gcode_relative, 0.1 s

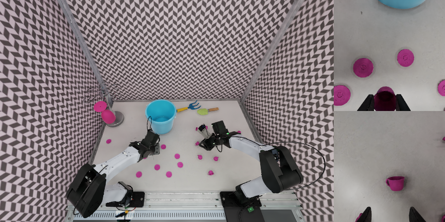R 303 -149 64, 28 46 -84, 68 -72 -16, 44. L 261 162 83, 45 -15 -88, 0 -99 17, 26. Camera -102 65 887, 64 2 -77, 0 -100 -2

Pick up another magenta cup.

T1 G91 G1 X0.2 Y-0.4 Z-0.5 A-0.8 B-0.3 C0.2 S44.9
T2 G91 G1 X-0.1 Y2.5 Z-0.4 A0.8 B0.2 C0.1 S18.8
